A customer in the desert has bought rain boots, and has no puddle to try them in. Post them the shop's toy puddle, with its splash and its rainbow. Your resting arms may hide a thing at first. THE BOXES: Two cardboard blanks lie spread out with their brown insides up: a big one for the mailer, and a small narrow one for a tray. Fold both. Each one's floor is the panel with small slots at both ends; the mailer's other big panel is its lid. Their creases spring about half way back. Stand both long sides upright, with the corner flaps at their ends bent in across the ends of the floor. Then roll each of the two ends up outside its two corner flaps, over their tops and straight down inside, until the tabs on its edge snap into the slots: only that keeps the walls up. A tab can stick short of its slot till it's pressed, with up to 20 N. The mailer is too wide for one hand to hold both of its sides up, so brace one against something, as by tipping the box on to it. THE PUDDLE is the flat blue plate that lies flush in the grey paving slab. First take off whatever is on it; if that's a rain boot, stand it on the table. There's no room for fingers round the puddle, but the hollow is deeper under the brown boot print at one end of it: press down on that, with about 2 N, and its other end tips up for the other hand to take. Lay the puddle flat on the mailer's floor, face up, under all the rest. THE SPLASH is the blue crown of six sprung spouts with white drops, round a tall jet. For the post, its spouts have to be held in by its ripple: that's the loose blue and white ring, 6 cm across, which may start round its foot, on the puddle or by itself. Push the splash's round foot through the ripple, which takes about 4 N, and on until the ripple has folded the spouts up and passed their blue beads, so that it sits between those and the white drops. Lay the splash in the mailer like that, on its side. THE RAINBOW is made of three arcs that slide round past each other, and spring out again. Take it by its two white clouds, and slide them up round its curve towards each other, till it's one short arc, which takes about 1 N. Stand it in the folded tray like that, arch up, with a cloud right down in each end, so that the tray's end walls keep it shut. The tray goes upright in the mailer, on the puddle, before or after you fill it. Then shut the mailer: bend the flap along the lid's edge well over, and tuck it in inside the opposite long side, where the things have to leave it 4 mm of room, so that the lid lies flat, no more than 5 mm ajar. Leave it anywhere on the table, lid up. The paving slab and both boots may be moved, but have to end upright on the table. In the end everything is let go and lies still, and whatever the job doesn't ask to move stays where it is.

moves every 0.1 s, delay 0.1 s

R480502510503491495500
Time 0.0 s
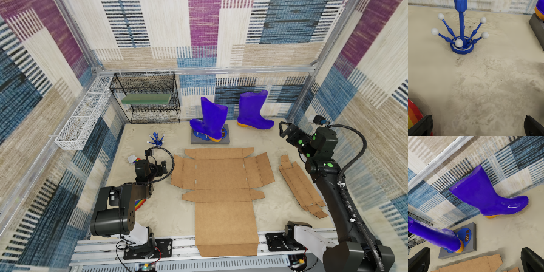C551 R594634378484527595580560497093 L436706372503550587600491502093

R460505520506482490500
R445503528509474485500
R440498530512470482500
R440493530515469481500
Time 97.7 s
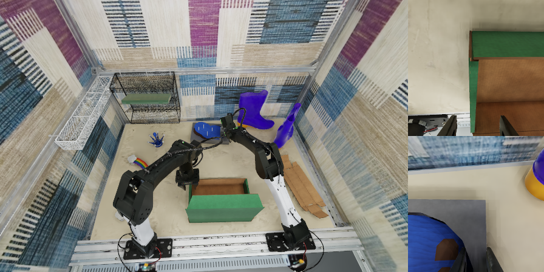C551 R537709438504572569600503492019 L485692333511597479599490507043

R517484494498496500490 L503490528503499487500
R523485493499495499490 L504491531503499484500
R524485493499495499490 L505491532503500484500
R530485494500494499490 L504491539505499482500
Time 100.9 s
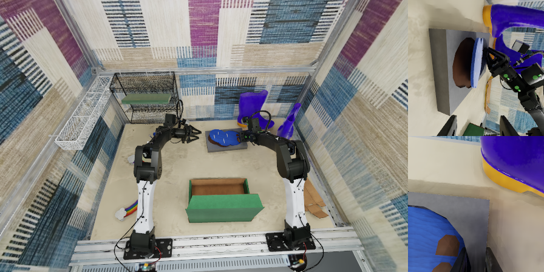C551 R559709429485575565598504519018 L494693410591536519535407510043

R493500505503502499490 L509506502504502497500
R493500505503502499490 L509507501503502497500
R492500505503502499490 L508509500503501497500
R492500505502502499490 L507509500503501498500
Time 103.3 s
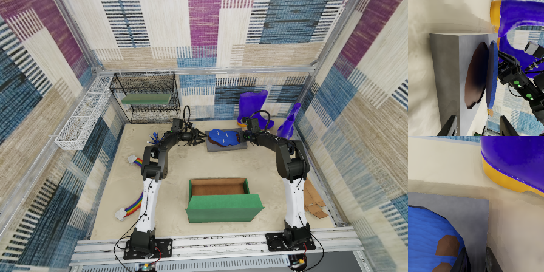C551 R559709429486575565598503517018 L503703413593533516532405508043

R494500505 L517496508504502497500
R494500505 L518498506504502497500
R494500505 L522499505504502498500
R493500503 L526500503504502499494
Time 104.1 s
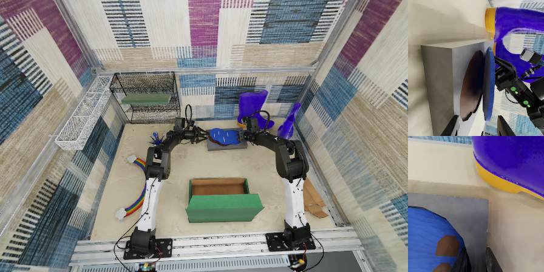C551 R560709430490574566599501514018 L508703417594530517529405507036

R490500501501496502490 L521501501503501500495
R490500501501496501490 L508498508503499500500
R490500501501496501490 L500499510502497500500
R490500501501496502490 L499498509502498500500
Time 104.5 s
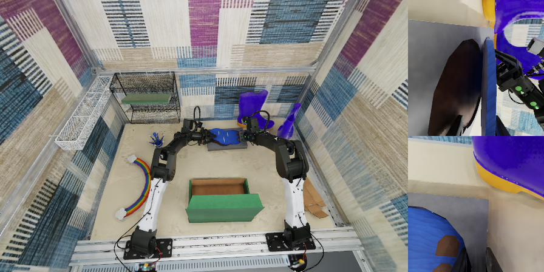C551 R560709430490574566599501513018 L517705415595529513529404505030

R490500501501496502490 L498498507
R490500501501496502490 L497497507503498500500
R490500501501496501490 L497495505
R491500501501497501490 L497495505502498500470
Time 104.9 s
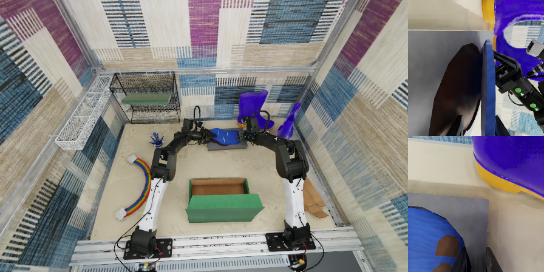C551 R560709430490574566599501513018 L517705415595529514529404505030

R491500501501497501490 L497495505502498500470
R491500501501497501490 L497497504501498500488
R491500501501497501490 L496503504500497502496
R491500501501497501490 L495503504500497502495
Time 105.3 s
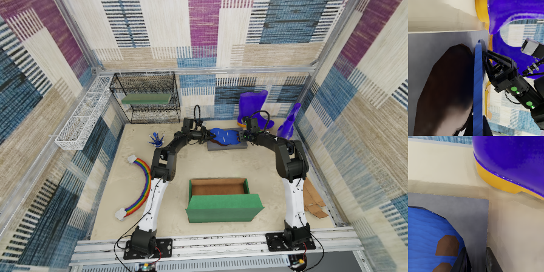C551 R560709430490574566599501513018 L517703415595527513527404502005

R492500501501497501490 L495503504500497502496
R492500501501497501516 L495503504499497502496
R492500501501497501516 L495503504500497502496
R492500501501497501512 L495503504499497502496
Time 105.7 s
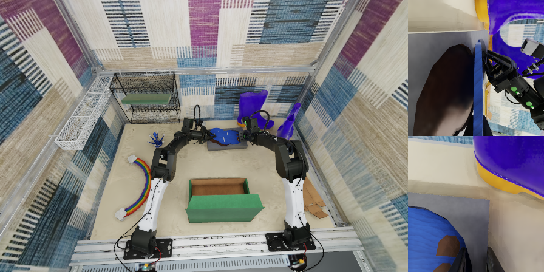C551 R559709431490574567599501514026 L517702415595527513527404502005

R498503498499498501500 L495504504499497502496
R499503498498497502500 L496504504499497502496
R499503498498498502500 L496504504499497502496
R498503498498497502500 L496504504499497502496
R498503498498497502500 L495504504499497502496
R499503498498498502500 L495504504499497502496
R498503498498498502500 L496504503499497502496
R499503498498498502500 L496504503499497502496
R499503498498498502500 L496504503499497502496
R499503498498497502500 L496504503499498502496
R499503498498498502500 L496504503499497502496
R498503498498498502500 L496503503499497502496
R498503498498498502500 L496504503499497502496
R499503498498498502500 L496504503499497502496
R499503498498498502500 L496504503499498502496
R499503498498498502500 L496504503499497502496
R498477500498498502500 L496504503499497502496
R497451503498498502500 L496504503499497502496
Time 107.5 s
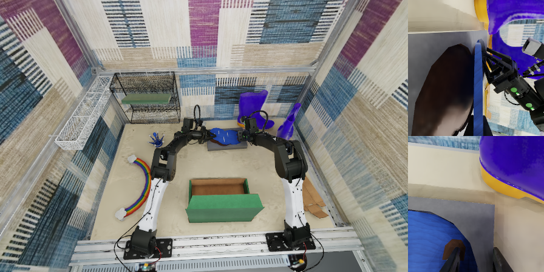C551 R558708431490573568599500514032 L518702415595527513527404502005

R498437502499498502500 L496504503499498502496
R498427501502498502500 L496504503500497502496
R502443496 L485479502500498502496
R510460493 L474455501499498502496
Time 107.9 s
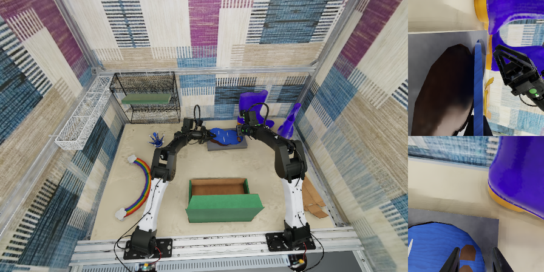C551 R553696433486574566598503518033 L517702415595527513527404502005

R515471495 L467436499499498502496
R516474497501503500500 L463420500
R516472499503503500500 L475415486504499501496
R515471501504503500500 L487409471507501499496
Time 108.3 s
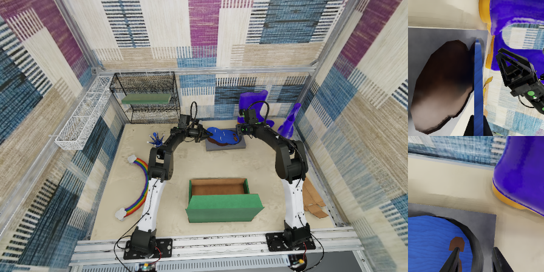C551 R553696431485576563598503519033 L509694415593533514532406512005

R526475479502504495500 L503412452509504499496
R537480456499505491500 L515421442509506499496
R546479439497507487500 L518436437509506500496
R548472440499507485500 L515447434508505500496
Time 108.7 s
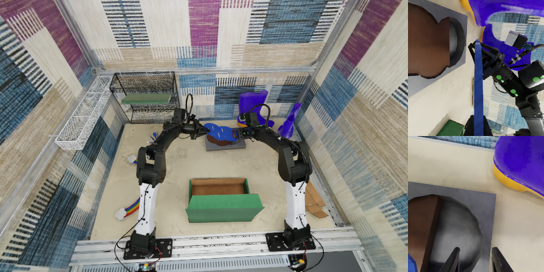C551 R556699422488580559598500520033 L509676402593535514534407512005

R549471443500508483500 L508454434509504500496
R550477439498508482500 L504455436510504499496
R551484435496508481500 L501459437511504499496
R551487433495508481500 L500463435511504498496
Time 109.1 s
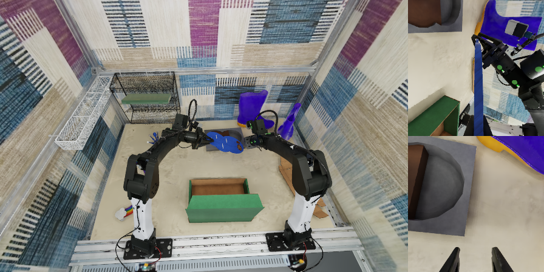C551 R565696404501583556598488517033 L511670379591539510538408513005

R550488432494508480500 L498472434510504498496
R550488432494508480500 L496478434510504498496
R550489430494508480500 L494485436510503498496
R551491428493508480500 L492490437509503498496
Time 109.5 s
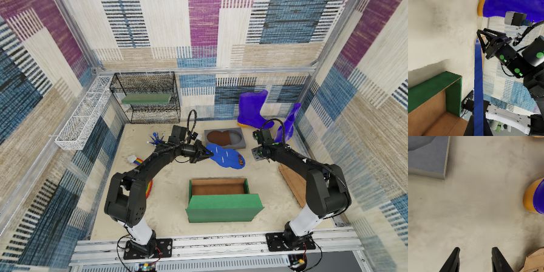C551 R575695384515585550595474516033 L510668356590542508541410510005

R551492428493508480495 L490495439509503498496
R550493427492508479495 L490499441509503498496
R550494426492508479495 L490507445508503497496
R550495425491508479500 L491512449508503497496
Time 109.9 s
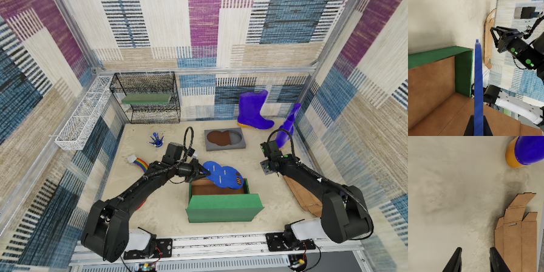C551 R587695362532584544590459515028 L505674332589545506545411508005

R551495424491508478500 L499521468508502497496
R550495423491508478500 L507527485508502496496
R550496422490508478500 L513526501508501495496
R550496421490508478500 L516524507509501494496
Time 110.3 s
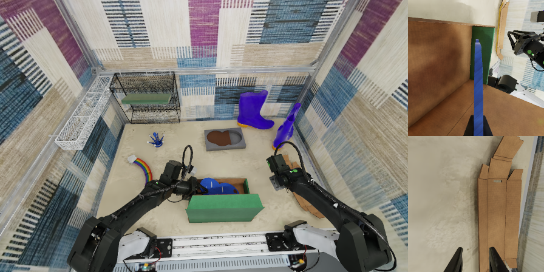C551 R597696342546581537583446516027 L504688321588548504548413509005

R543508435491508481500 L514514510510501493496
R535519449493508484500 L512506510511501492496
R525517467495507488500 L507506509509500498514
R519506481498506491500 L505509508507500503500
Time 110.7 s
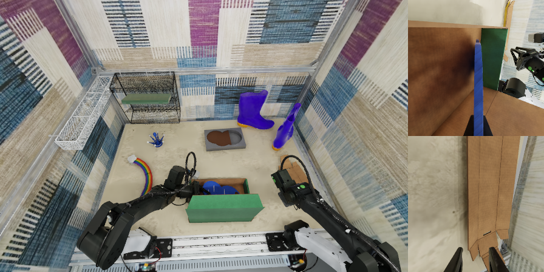C551 R604701328555578531577438518027 L507695322589545505545411506006

R515496490502505493500 L503510506505500511510
R514495492502505494500 L503507505505502515500
R514495491502505494500 L501510504504502520508
R513495491502505494500 L500510503503502522508
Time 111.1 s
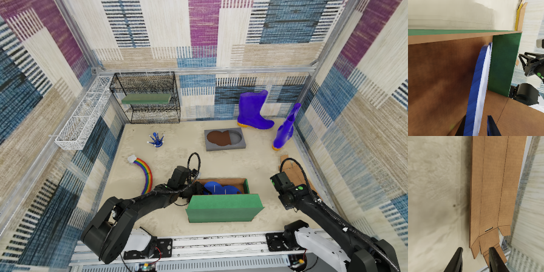C551 R605702327557577529575437519027 L508700323582557506557418505020

R513495491501505494500 L498511501502502523512
R513496491501505495500 L497511501502502524508
R513496491501505495500 L496512501502502524512
R513495491501505495500 L496512501502502524509
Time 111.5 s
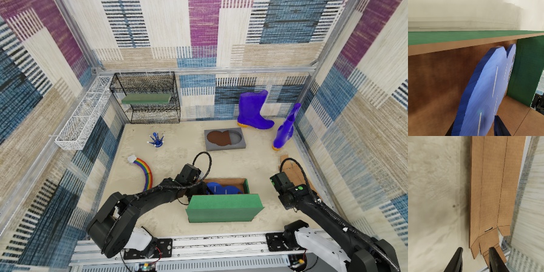C551 R605702327557577529575437519027 L508704323568573504573432504033

R513496491501505495500 L496513501503501524514
R513496491501505495500 L496513502504500524510
R513496491501505495500 L494512503506499523512
R513496491501505495500 L492510505507497523507
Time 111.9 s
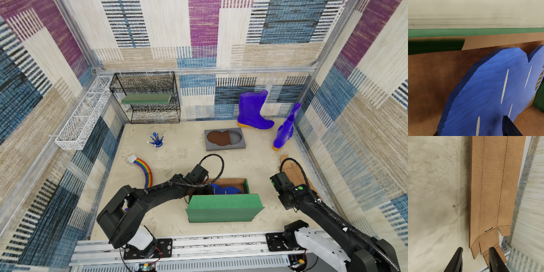C551 R605702327557577529575437519027 L508709322548588503588452502050

R513496491501505495500 L487505506505497521500
R512496491501504495500 L485502505504497519500
R509497493501503496500 L484501503502498515500
R506499494500502497500 L485502500501499511500
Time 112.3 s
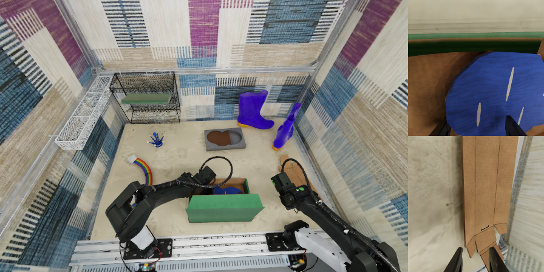C551 R607701326560574529574434515027 L504713323526596507596474501054

R504500496 L490500499501499507500
R503500496 L495499499501499504500
R502500496 L498498499
R502500496 L499498499
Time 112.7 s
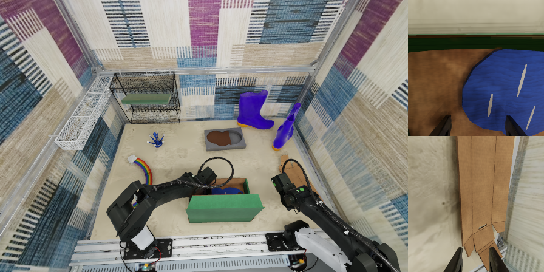C551 R608701326561574529573434514027 L502714323521597509598478502054

R502501497 L499498500
R502501497 L500498499
R502500497 L500498499
R502500497 L500497499
R502500497 L500497499
R502501497 L500497499
R502501497 L500497499
R502501497 L500497499
R502501497 L501497499
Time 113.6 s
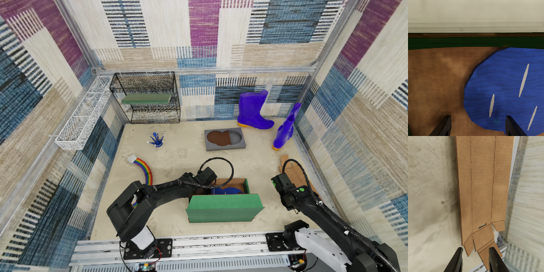C551 R608701326561573529573433514027 L502714323520597509598479502054

R502501498 L501497500
R501500498 L501497500
R501500498 L502497500
R501500498 L502497500
R502500498 L502497500
R501500498 L502497500
R501500498 L502497501
R501500498 L502497501
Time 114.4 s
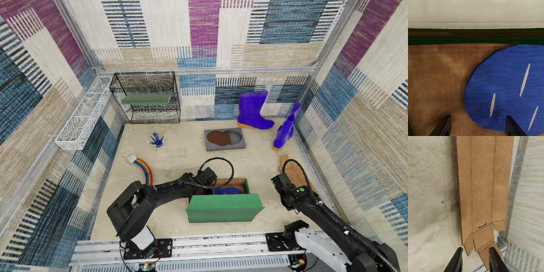C551 R608701326562573529573433514027 L502714323520598509598480502054

R502500498 L502498500
R501500498 L502498501
R504511499 L502498501
R506522500 L502498501
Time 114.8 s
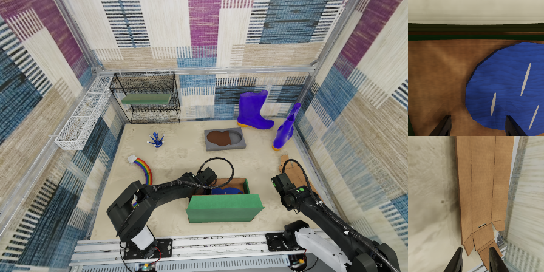C551 R608701326562573529573433514027 L502714322519598509598480502054

R505520500 L502498501
R502518506 L502498501
R500516511502499501500 L502498501
R500514509 L502498501
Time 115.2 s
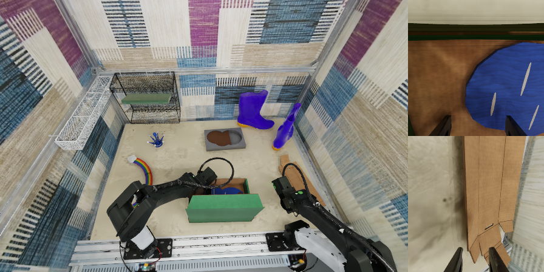C551 R610708325563573526573433514027 L502714322519598509598480502055

R501513508 L502498501
R501511509 L502498501
R501509507
R502507507
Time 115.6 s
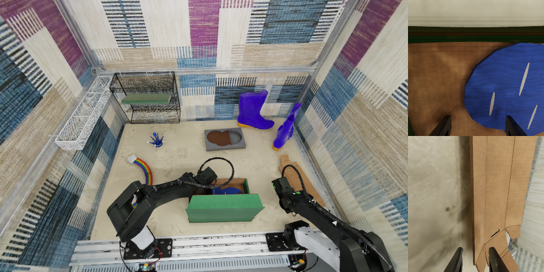C551 R611712325564573525572432513027 L502714323520598509598480502055

R503505507
R504505507
R503506507500497502500
R503506508500497502500
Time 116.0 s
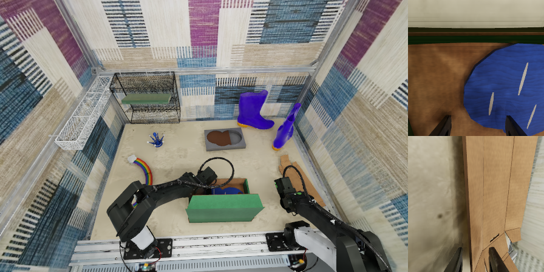C551 R614713326564572525572432512027 L502714323520598509598480502055

R502506508500496502500
R500505507500496502473
R498504506500496503473
R497503505500497503491
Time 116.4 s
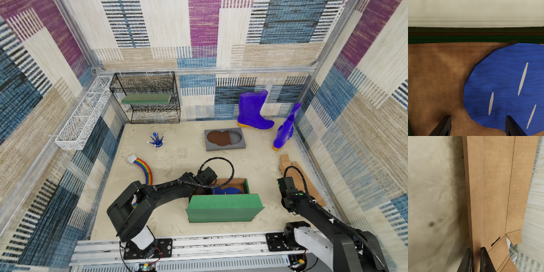C551 R616714328566571526571430512006 L502714323520598508598480502055

R493507502498497505500
R492507502499497505500
R493507502499497505500
R493506502499497506498
R493507502499497506498
R492507502499497506498
R492507502499497505498
R493507502499497505498
R493507501499497505498
R493507501499497506498
R493507502499497506498
R493507501499497506498
R493507502499497505498
R492507502499497505498
R493507502499497505498
R493507501499498505498
R488484505498496506498 L502481502500500500496
R483460508498494506498 L505462505
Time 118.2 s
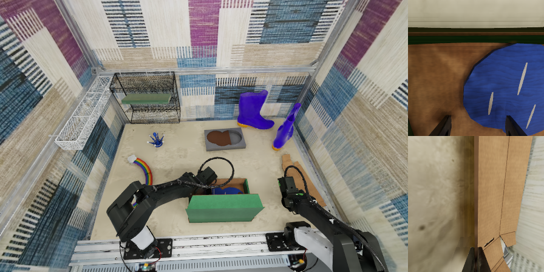C551 R616713328566570526570430512002 L502713323520598509598480502054

R466450516497487507498 L504452503500500500492
R453453517495482507498 L497455498498501501494
R444468513490477507498 L487465492496502504494
R442475510487477507498 L484470491495503505500
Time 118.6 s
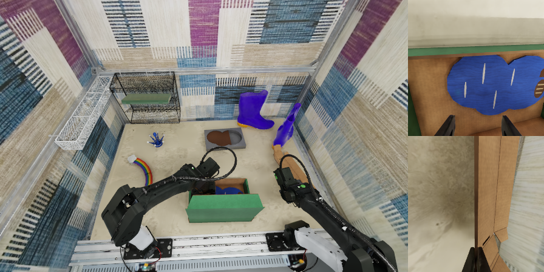C551 R604697335557573538570433523002 L506697327525596513597474501046

R440478514488476507498 L483471502498510502500
R437478518489475507498 L482472513500516498500
R433481521490473508498 L482479521503521495510
R430484524490471507498 L486485522504526493510
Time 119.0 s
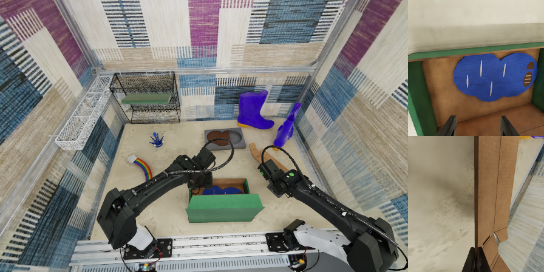C551 R582689341541580543562440551002 L501685332529595512596472494047

R428490525490469507498 L490490521505530491513
R427493525490468508498 L494491523505531490507
R425498526490467508498 L496495525506532489511
R422500528491466509498 L497500525505533489508
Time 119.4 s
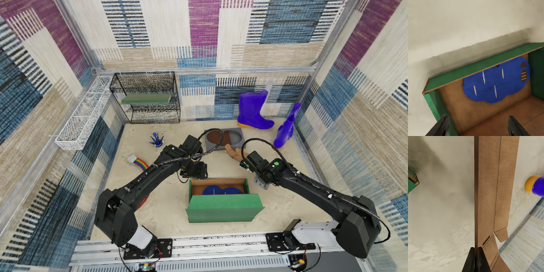C551 R561687347525586544547449572002 L496680341541590512588464470063

R420505529492465510498 L497504524505533489512
R419509528492464511498 L498505524505533488508
R420514527493464511498 L498505524505533487511
R419517527493464511498 L498506523505533487507
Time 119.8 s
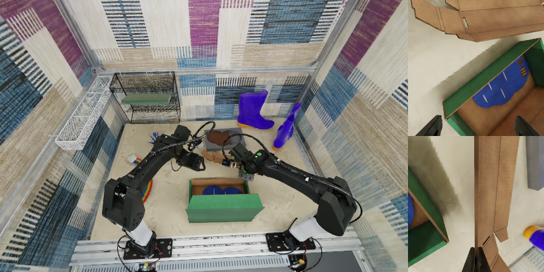C551 R543690353510591541528458586002 L492679350551586506575459448075

R430523525492469511498 L497509522505532486511
R441527522490473510498 L497511520505532486507
R461528514487481509498 L497517519504532485508
R476527507485487508498 L497521519504531485500
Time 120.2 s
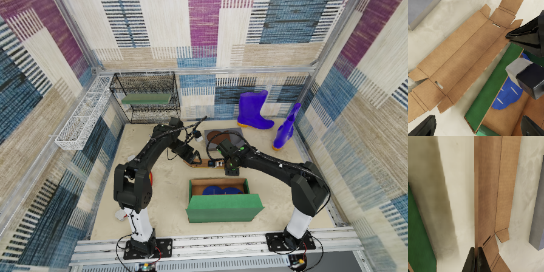C551 R524701360495595531505470595002 L488681363561579496551458425088

R487529502478492506498 L497529518503531485500
R491533499472494505498 L496534517502530485500
R493526495477495503498 L496535512501527485500
R498519487483495502498 L497533507500523486500
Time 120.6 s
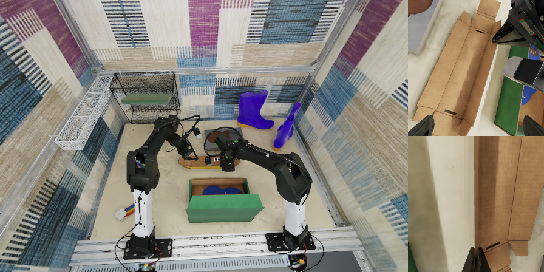C551 R521707365489598516503484599002 L486689373566574487527460413090

R501508482488495501498 L500528496498518488500
R500503485491495501498 L503523492498514490500
R500503487493496501498 L504515488496509492500
R499503489494496501498 L504510490495505494500
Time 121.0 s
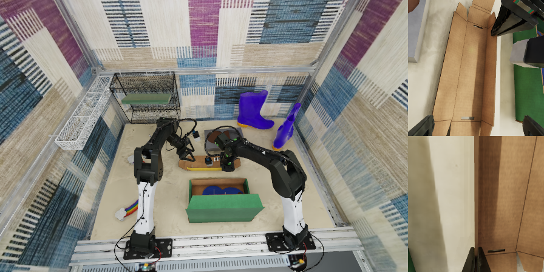C551 R521710364489599509503491600002 L484697376568570478509462408090

R499503489494496501498 L503508492494503495500
R499503489494496501498 L503508493494502496500
R499503489494496501498 L503508493493501496500
R499503489494496501498 L503510492492500496500
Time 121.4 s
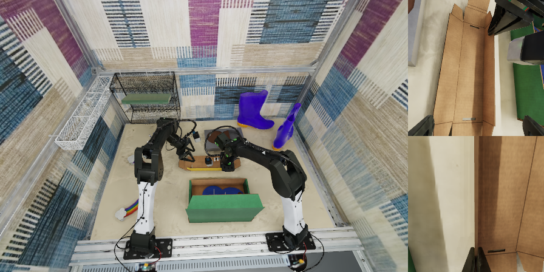C551 R521710364489599509503491600002 L484697376568570477505464407090

R499503489494496501498 L503510492492500496500
R499502491494497501498 L503510492492500496500
R499502493496498501498 L503510492492500496500
R498502497 L503510492492500497500
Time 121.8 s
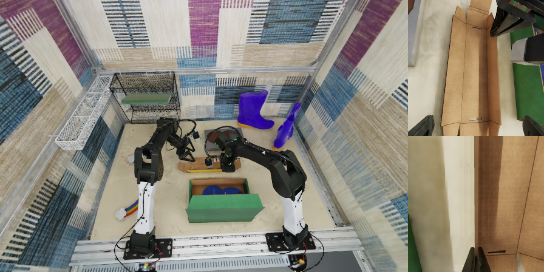C551 R522710362488599506500494600002 L484697376568569477505464407090

R497502499 L503510492492500497500
R498502499 L502510493493500497500
R498502499 L502508493494500497500
R498502499 L502508493494500498500
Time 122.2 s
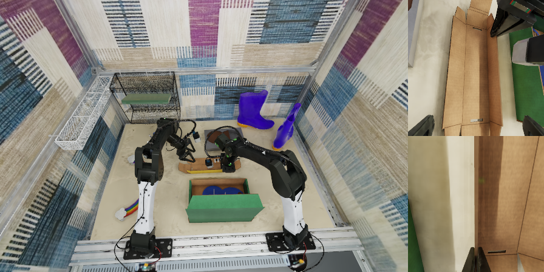C551 R522710361488599505499495600002 L485697375569568476505463407090

R498502499 L501508493494500498500
R498502499 L501508493494500498500
R498502499 L501509493494500498500
R498502499 L501508493494500498500
R498502500 L501508493494500498500
R498502500 L501508493494500498500
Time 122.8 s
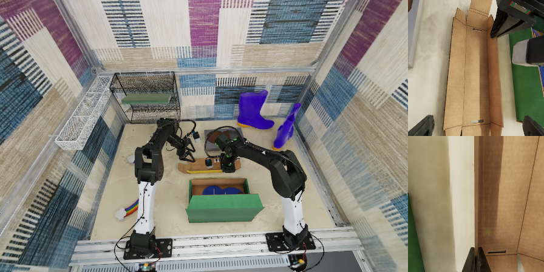C551 R521710361488599504499496600002 L485697375569568476505463407090

L501508493494500498500
R499501500 L501509493494500498500
L501508494494500499500
L500507495495500499500
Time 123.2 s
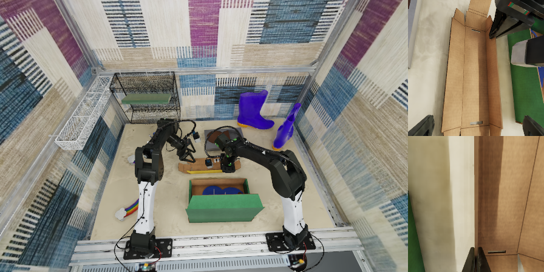C551 R521710361488599504499496600002 L485698374570567474504460408090

L500504497497500499500
L500502498
L500502498
L500502498
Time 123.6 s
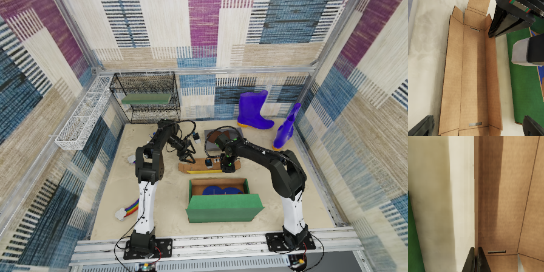C551 R521710361487599504499496600002 L485699374570566474503460409090

L499502498
L499502498
L499502498
L499502498
L499502498
L499502498
L500503498
L500503498
L504516501
L508529503498498500500
L508535503
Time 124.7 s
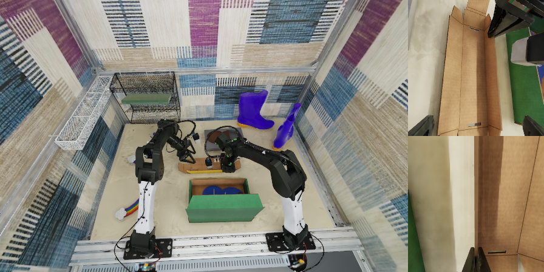C551 R521710361487599504499496600002 L485700374571566473504459409090

L506534503
L506523499498499500500
L506514493496499500500
L507502488495499500500
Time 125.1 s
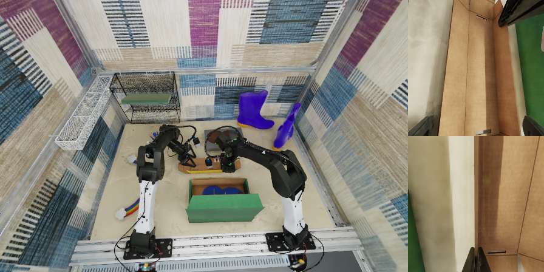C551 R521710361487599504499496600002 L485709373571565472505456410090

L508494485495499500500
L508490486501500500500
L507487486507500499500
L506489486510500500500
